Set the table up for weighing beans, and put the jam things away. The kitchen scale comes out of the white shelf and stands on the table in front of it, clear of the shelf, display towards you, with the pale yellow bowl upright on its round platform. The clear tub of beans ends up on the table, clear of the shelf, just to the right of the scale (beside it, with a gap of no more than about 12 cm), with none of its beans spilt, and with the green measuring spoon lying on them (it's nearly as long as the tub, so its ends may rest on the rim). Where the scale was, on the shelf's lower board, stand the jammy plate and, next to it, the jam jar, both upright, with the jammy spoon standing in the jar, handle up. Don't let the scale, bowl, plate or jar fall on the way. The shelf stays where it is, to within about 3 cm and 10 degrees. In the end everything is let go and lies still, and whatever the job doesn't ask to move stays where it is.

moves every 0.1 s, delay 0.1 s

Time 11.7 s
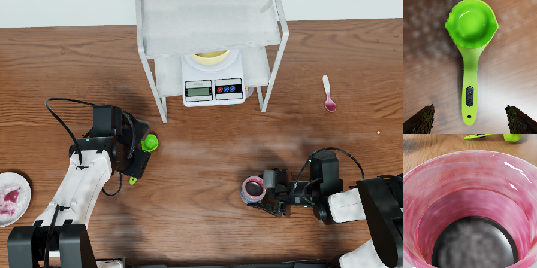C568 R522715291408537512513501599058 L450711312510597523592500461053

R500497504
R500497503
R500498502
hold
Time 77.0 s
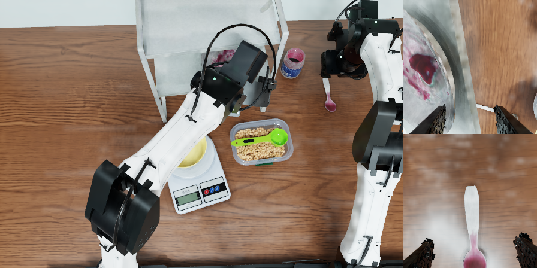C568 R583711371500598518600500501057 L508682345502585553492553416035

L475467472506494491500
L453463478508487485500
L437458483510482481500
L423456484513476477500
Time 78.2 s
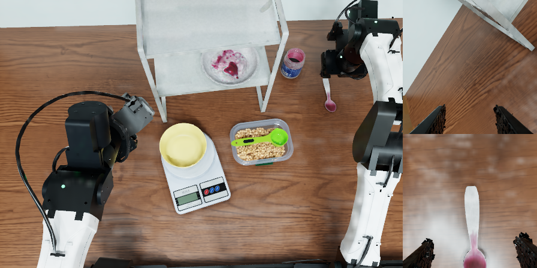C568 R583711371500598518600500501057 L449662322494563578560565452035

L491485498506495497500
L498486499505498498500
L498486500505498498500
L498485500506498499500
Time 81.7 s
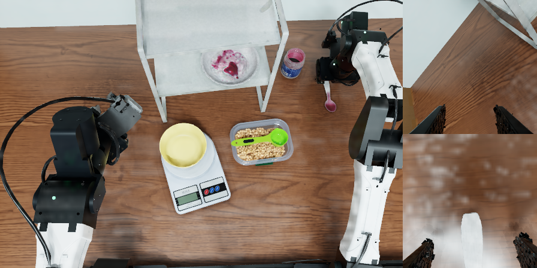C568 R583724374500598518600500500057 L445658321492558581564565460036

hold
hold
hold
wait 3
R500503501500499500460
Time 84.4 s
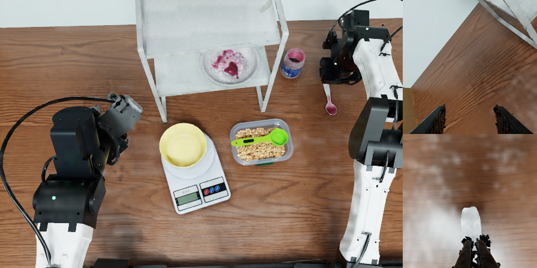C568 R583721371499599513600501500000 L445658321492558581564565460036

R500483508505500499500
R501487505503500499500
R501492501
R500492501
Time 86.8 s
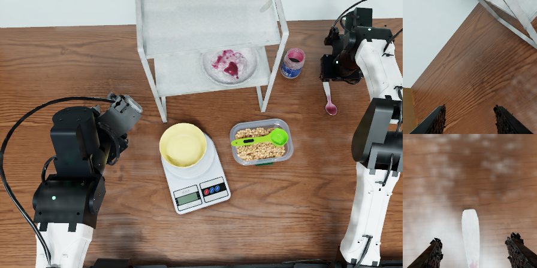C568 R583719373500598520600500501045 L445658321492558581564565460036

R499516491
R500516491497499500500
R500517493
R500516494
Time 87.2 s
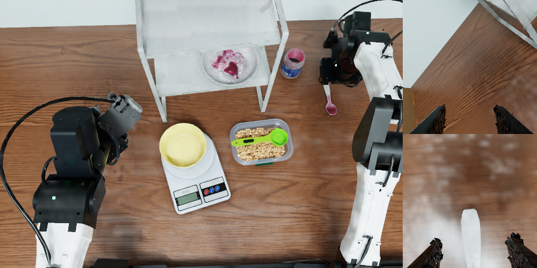C568 R583721372500598519600500501045 L445658321492558581564565460036

R499516493
R499516493497499501500
R500516492497499501500
R500515493497499501500
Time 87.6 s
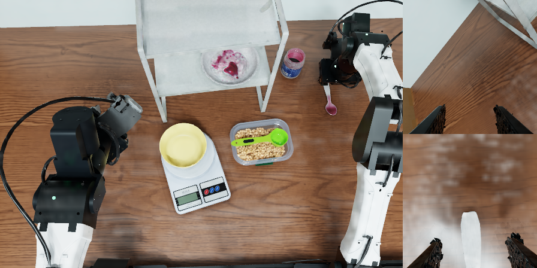C568 R583722372500598520600500501045 L445658321492558581564565460036

R499516492497499500500
R498516493497500500500
R499516492497500501500
R500515493497500501500
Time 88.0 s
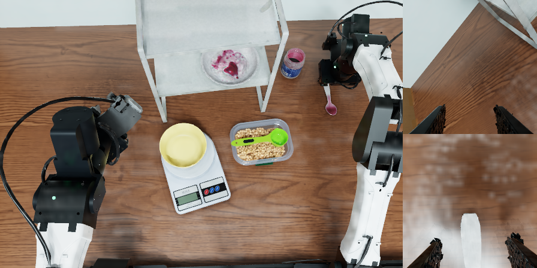C568 R583723372500598520600499502045 L445658321492558581564565460036

R499516492496500501500
R499516493497500501500
R498516493497500501500
R499517493496500501500
R499518492496500501500
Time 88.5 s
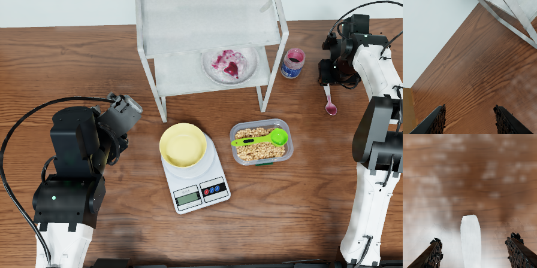C568 R583723372500598521600499502045 L445658321492558581564565460036

R499518492496500501500
R498518492496500501500
R498518492496500501500
R499518492496500501500
R499519492496500501500
R499519492496500501500
R498517492496500501500
R499514494497500500500
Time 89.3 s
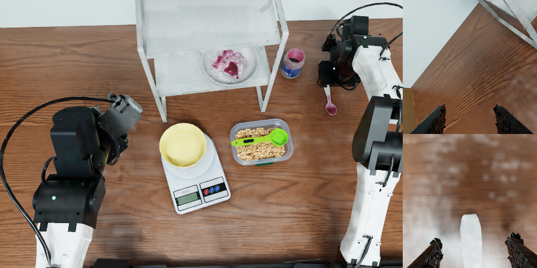C568 R583724371500598520600500502045 L445658321492558581564565460036

R499511496
R500509497
R500507498
R500507499
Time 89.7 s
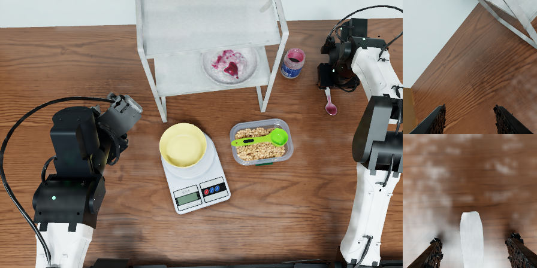C568 R583725371500598519600500502045 L445658321492558581564565460036

R500500500500500500500
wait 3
R500501500500500500460
R500502500500500500460
R500502500500500500478
R500501499500500500484
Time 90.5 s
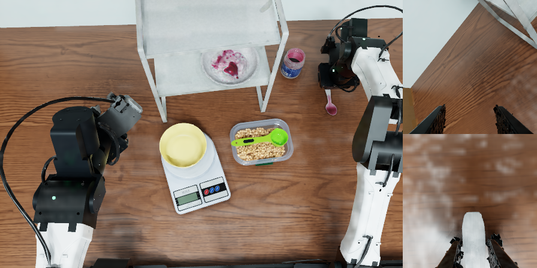C568 R583725371500598519600500502016 L445658321492558581564565460036

R500501499500500500484
R500502499500500500484
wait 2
R499502499
hold
R500493499
R500484499
R500475499
R500465501502500501490
R494449510513500503490
R488432519524499505490
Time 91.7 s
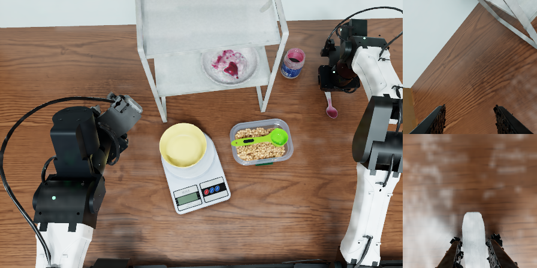C568 R582725368499599515600501502016 L445658321492558581564565460036

R478412523538497507490
R471402523546496509490
R467406517548494510490
R464418511546493510490
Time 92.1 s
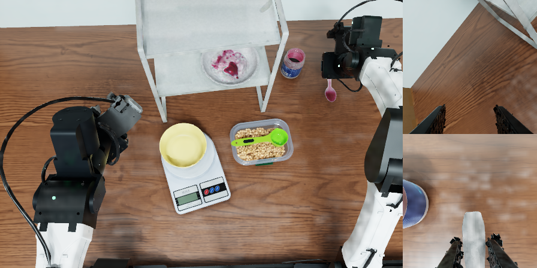C568 R578705378494583556600504506016 L445658321492558581564565460036

R465435506542491510490
R467445504539491509490
R468453504538490507490
R468456504537490506490
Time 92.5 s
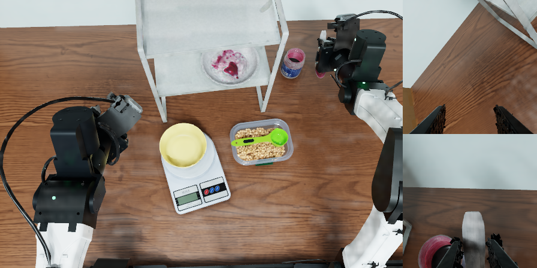C568 R569686384483540590599505517016 L445658321492558581564565460036

R468469504533490505490
R470491505526491504490
R476516505515493504490
R482520504509495503490
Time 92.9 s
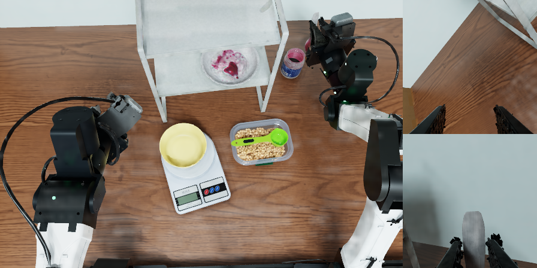C568 R560674387473497596596498527016 L445658321492558581564565460036

R490510503504497503490
R494500502502499502490
R496492502
R497491502
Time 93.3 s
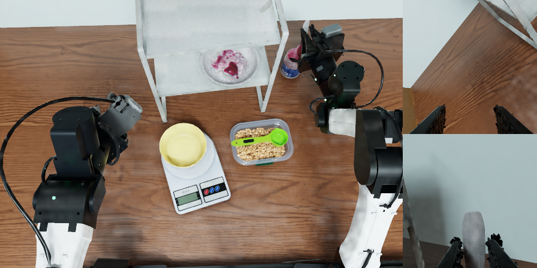C568 R557680387471492595596497529016 L445658321492558581564565460036

R497492502
R497492501
R497492502
R498492502
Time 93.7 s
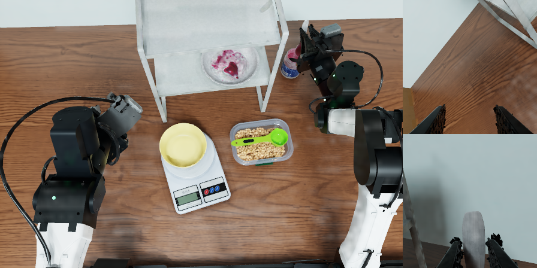C568 R557680387470492595596498530016 L445658321492558581564565460036

R500492502
R501492502
R501493502
R501493501
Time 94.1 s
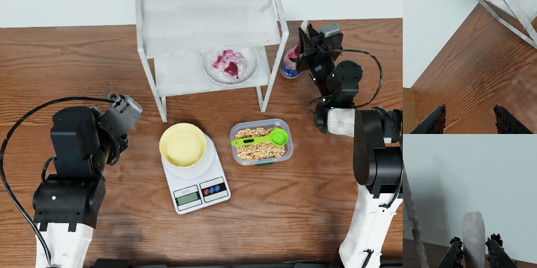C568 R556679387470492595595499530016 L445658321492558581564565460036

R501495501
R500496500
R500497500
R501498500
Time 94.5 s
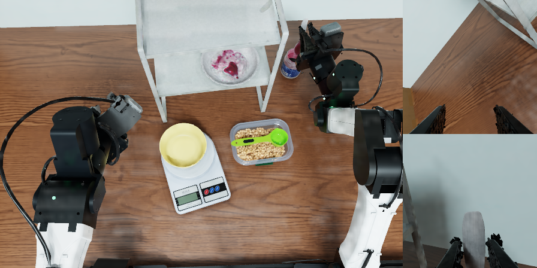C568 R556679387470491595595499530016 L445658321492558581564565460036

R500497500
R500498500
hold
hold
R500498500
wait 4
R500505500
R500512500
R500520500
R500531501
R500541502495500500490
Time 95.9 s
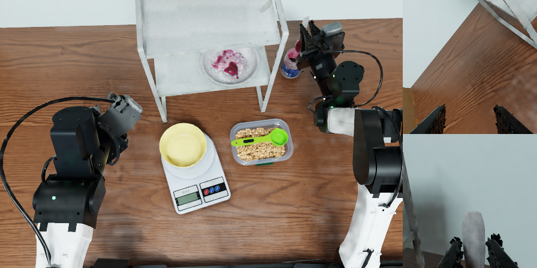C568 R556677387470486594595497530016 L445658321492558581564565460036

R500542502495500500490
R500539502495500500490
R500538503494500499490
R498538504491500497490
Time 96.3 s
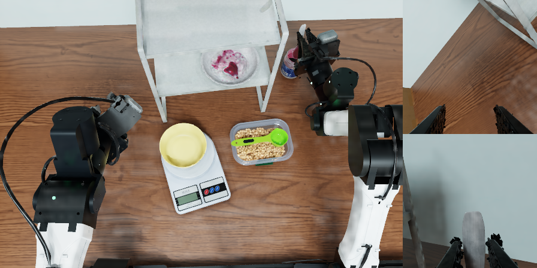C568 R556685388470488595595498530016 L445658321492558581564565460036

R497539505489500495490
R496539505488500493490
R496538505489500493490
R497531502492500494490
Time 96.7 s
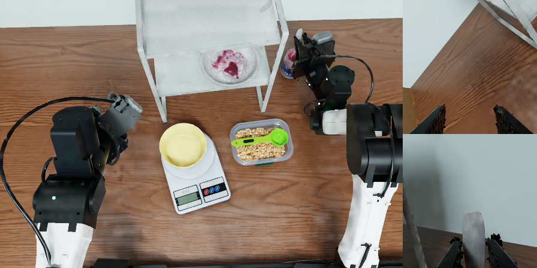C568 R556693389470499595595497530016 L445658321492558581564565460036

R498525501495500496490
R499521500496500497490
R499521500496500498490
R499522499495500498490
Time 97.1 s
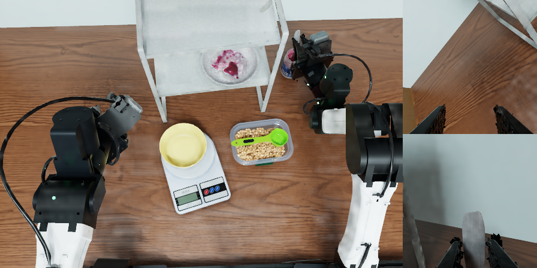C568 R555693390470501595595495530016 L445658321492558581564565460036

R499522499495500499490
R499518499496500499490
R499511499
R500505499
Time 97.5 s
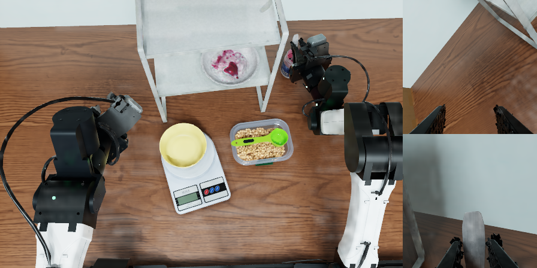C568 R555698389469504595595495531016 L445658321492558581564565460036

R500502499
hold
hold
R500502499
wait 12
R500502500500500500530
R500501500500500500530
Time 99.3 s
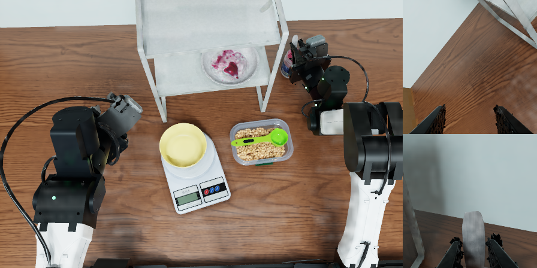C568 R555698389470505595595495531020 L445658321492558581564565460036

R500501500500500500522
hold
R503500491
R506501481
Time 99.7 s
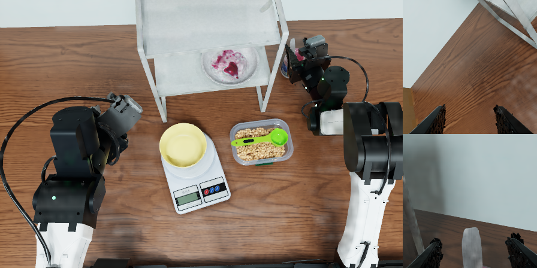C568 R555699389470505595595495531045 L445658321492558581564565460036

R509499474
R510490472
R515485471502496500500
R520484470502492500500
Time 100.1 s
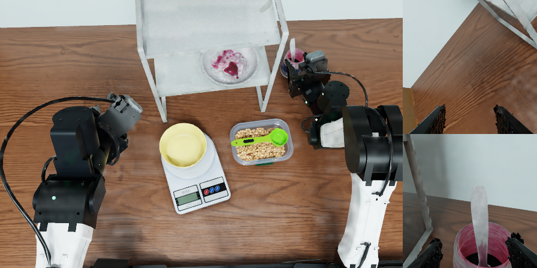C568 R557705379470509595595496531045 L445658321492558581564565460036

R527494471501484501500
R529501471501477502500
R520502478501477502500
R507508483499480502500
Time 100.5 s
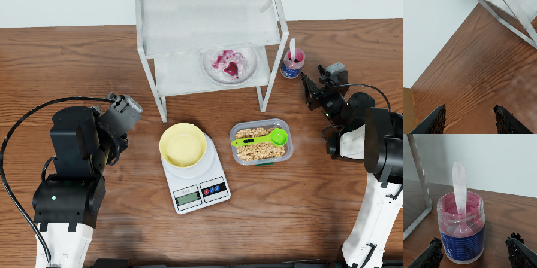C568 R570707371459510591591499542045 L445658321492558581564565460036

R491510497499485501500
R485506509501489500500
R491497512503494499500
R493492509504496499500
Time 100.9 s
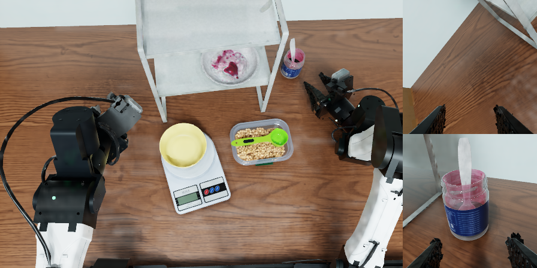C568 R567713370449512585586503551045 L445658321492558581564565460036

R497491506504497499500
R499491506503498499500
R499491506503498499500
R499490506504498499500
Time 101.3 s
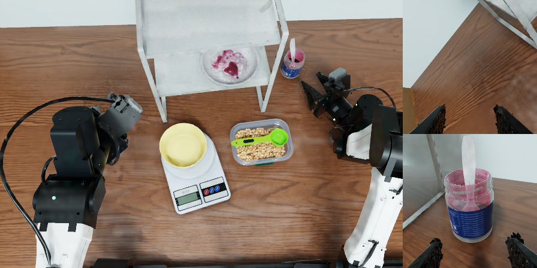C568 R567713370449512585586503551045 L445658321492558581564565460036

R499491505503498500500
R499495502
R499497501
hold
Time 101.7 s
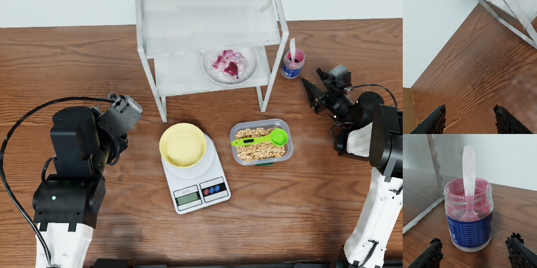C568 R567711371448510585585501553045 L445658321492558581564565460036

hold
hold
hold
R496503508500500500540
R490508516500500500540
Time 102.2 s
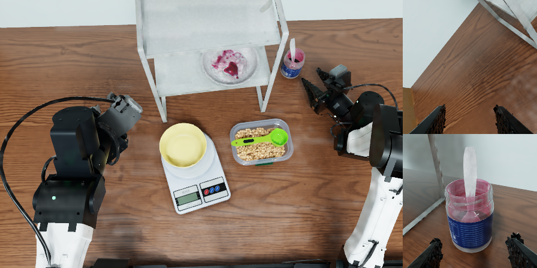C568 R566710372447510584585500553066 L445658321492558581564565460036

R485513522500500500522
R483518523
R489515521498502501500
R494510518498504501500
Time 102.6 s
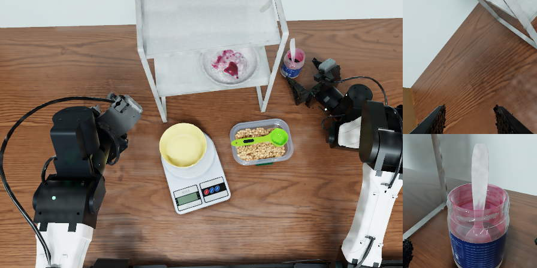C568 R560713378444509582583499556088 L445658321492558581564565460036

R497507517498504501500
R497506516498504501500
R496507515498503501500
R495508514498503501500
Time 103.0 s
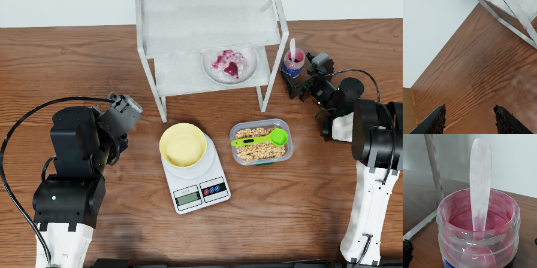C568 R557714383444509583583499556088 L445658321492558581564565460036

R498507510498503501500
R501506505498503501500
R503505503498503501500
R504505502498503501500
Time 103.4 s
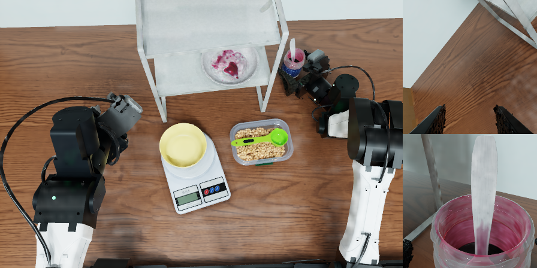C568 R555715386445509583583499556088 L445658321492558581564565460036

R504505502498503501500
R503506501498503501500
R503505501498502501500
R502504501
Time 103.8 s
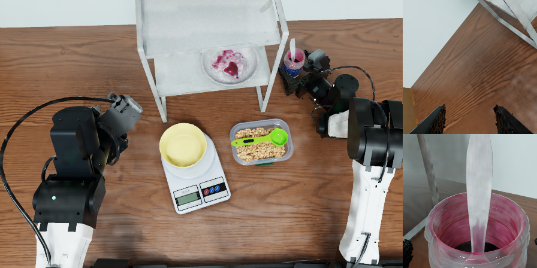C568 R556716386446509584584500554088 L445658321492558581564565460036

hold
hold
hold
hold
R500500500500500500460
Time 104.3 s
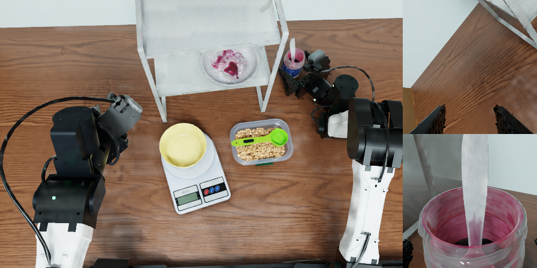C568 R556716386447510584584501554088 L445658321492558581564565460036

R500500500500500500460
R500500500500500500460
R500500500500500500460
R500500500500500500460
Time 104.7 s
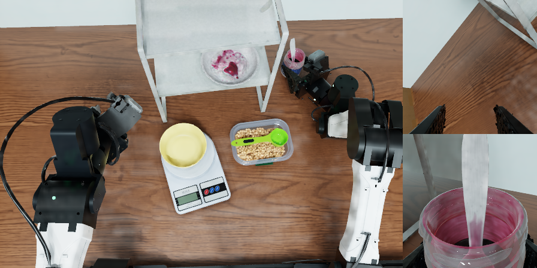C568 R556716386447510584584501554058 L445658321492558581564565460036

R500500500500500500460
R501491498
R502483496
R502477495
R502470494
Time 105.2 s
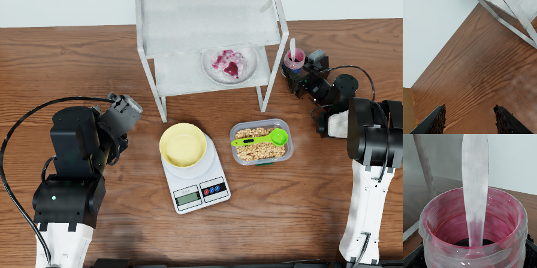C568 R556716386447511584584502554058 L445658321492558581564565460036

R501471494
R500472496504499499490
R500473497505499499490
R500472498505499499490
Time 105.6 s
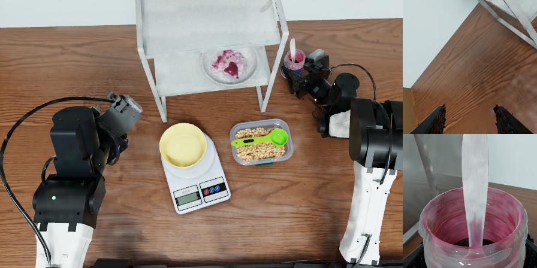C568 R556716385447513583584504553058 L445658321492558581564565460036

R501472498505500499490
R501472498505500499490
R501474500505500499490
R501480501505500499490
R501489500
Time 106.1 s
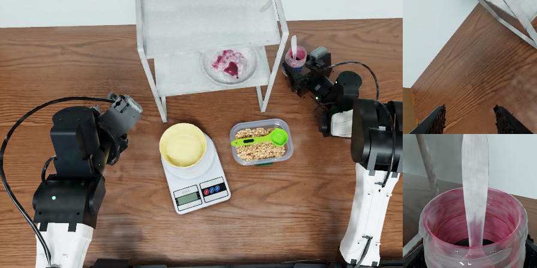C568 R556711385447511584584502553058 L445658321492558581564565460036

R501498499
hold
hold
hold
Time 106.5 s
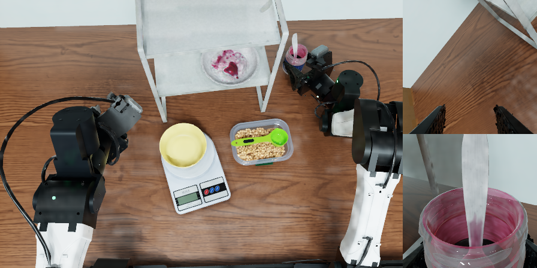C568 R556709385447510584584501554058 L445658321492558581564565460036

hold
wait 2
R500496489
R499492479
R497483463500501500490
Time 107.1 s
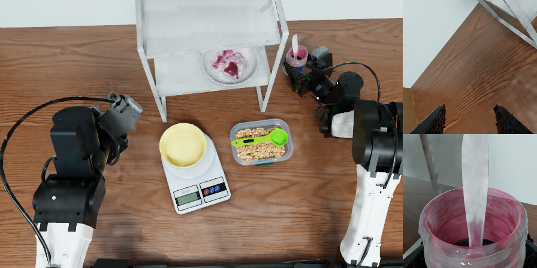C568 R556709383447510584585501553058 L445658321492558581564565460036

R496474453501502500490
R494470445501504500490
R491470443500505501490
R486473443499506501490
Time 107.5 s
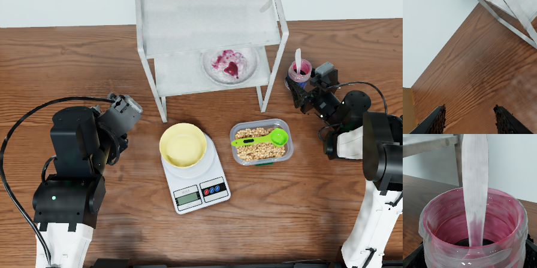C568 R555699362449509586586500551058 L445658321492558581564565460036

R481474444499507501490
R472474447499508502490
R468474450500510502490
R462475458499513503490
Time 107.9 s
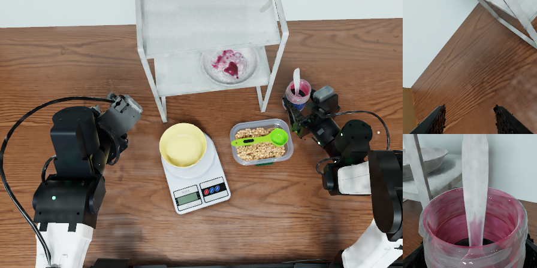C568 R546687342453508588588498547058 L445658321492558581564565460036

R459479464498516503490
R456482475498518504490
R457483483498521503490
R456487493497522503490
